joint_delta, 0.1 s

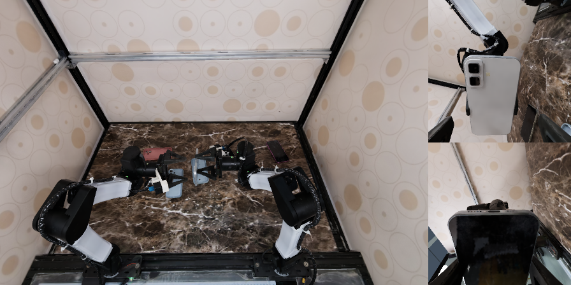R joints 23 102 47 53 -67 104, 313 -5 218, 0 100 -1, -28 -1 -96, 71. L joints -15 94 39 50 74 77, 286 53 221, -1 -100 -2, -31 2 -95, 94. Camera -133 -62 885, 64 0 -77, -1 -100 0

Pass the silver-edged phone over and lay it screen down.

R500496500503501503488 L498494503509503503501
